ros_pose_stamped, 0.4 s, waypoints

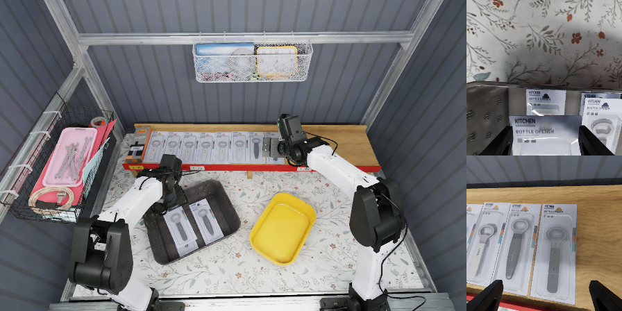R 508 -115 169, 67 15 -73, 6 -99 -14, 88. L 319 269 88, 19 11 -97, 46 -89 -1, 67. Camera -107 54 902, 62 -1 -78, -2 -100 -1
right_pose: {position: {x: 0.5085, y: -0.1148, z: 0.1691}, orientation: {x: -0.930, y: -0.003, z: -0.358, w: 0.079}}
right_gripper: {position: 0.0883}
left_pose: {position: {x: 0.3185, y: 0.2691, z: 0.0876}, orientation: {x: -0.965, y: -0.237, z: -0.108, w: 0.030}}
left_gripper: {position: 0.0673}

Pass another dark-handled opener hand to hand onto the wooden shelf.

right_pose: {position: {x: 0.4500, y: -0.0994, z: 0.1895}, orientation: {x: -0.912, y: -0.104, z: -0.390, w: 0.074}}
right_gripper: {position: 0.0889}
left_pose: {position: {x: 0.3198, y: 0.2592, z: 0.1249}, orientation: {x: -0.959, y: -0.256, z: -0.118, w: 0.018}}
left_gripper: {position: 0.0537}
